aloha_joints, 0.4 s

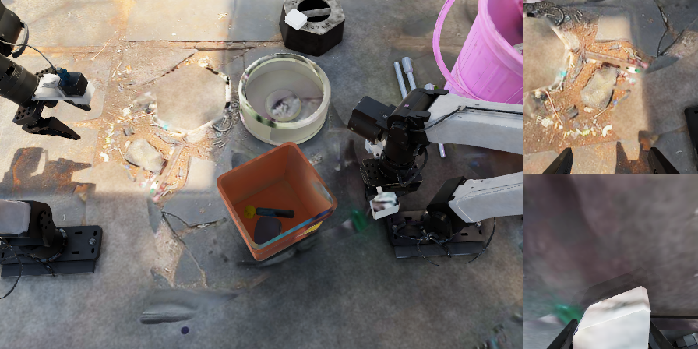R joints 47 70 35 -64 -9 43, 68 -290 38, -22 -1 -98, 5 -100 0, 53. L joints -3 77 67 -83 30 97, 194 303 173, -9 -50 -86, -99 17 0, 63. Camera -200 -17 781, 40 -3 -92, -5 -100 1
[-0.060, 1.350, 1.164, -1.452, 0.532, 1.701, 0.66, 0.816, 1.230, 0.613, -1.118, -0.149, 0.751, 0.56]

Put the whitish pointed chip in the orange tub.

[-0.060, 1.350, 1.164, -1.452, 0.532, 1.701, 0.65, 0.786, 1.284, 0.878, -1.341, -0.142, 0.715, 0.13]
